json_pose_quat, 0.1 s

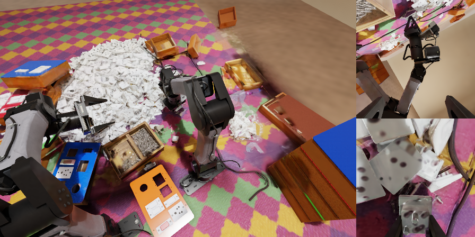R 353 -292 45, 30 -26 -92, 4 -96 29, 33. L 318 17 245, -1 -96 -30, 87 -15 47, 82. Camera -108 3 707, 47 -32 -82, -55 -83 0
{"right": {"position": [0.353, -0.292, 0.045], "rotation": [0.141, 0.978, 0.044, 0.148], "gripper": 0.033}, "left": {"position": [0.318, 0.017, 0.245], "rotation": [0.511, 0.697, 0.403, -0.302], "gripper": 0.082}}

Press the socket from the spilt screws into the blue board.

{"right": {"position": [0.362, -0.279, 0.106], "rotation": [0.106, 0.973, 0.013, 0.206], "gripper": 0.017}, "left": {"rotation": [0.511, 0.696, 0.403, -0.302]}}
